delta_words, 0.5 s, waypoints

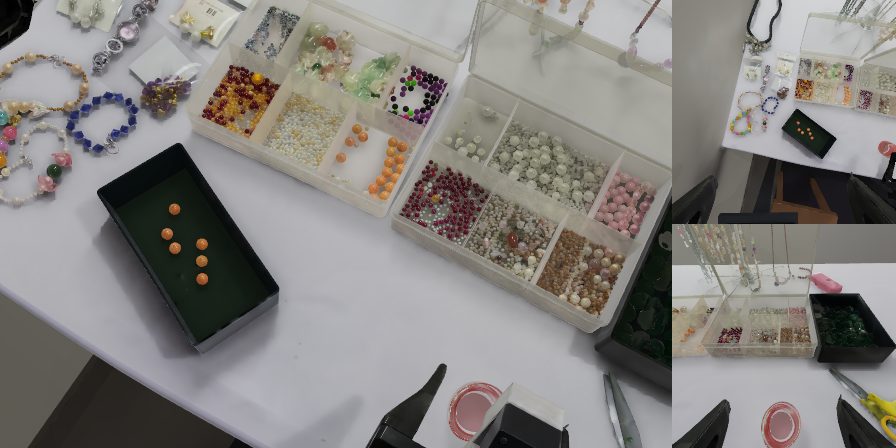R 99 522 64, 44 37 82, 88 2 -48, 76. L -174 288 210, 17 88 44, 94 -2 -33, 92. Camera 606, 0 94 34, 100 0 0

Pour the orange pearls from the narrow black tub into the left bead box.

R left 69 up 31 away 31 tipnear 7 ccw 24 tipright 2 open 9 L right 0 tipaway 0
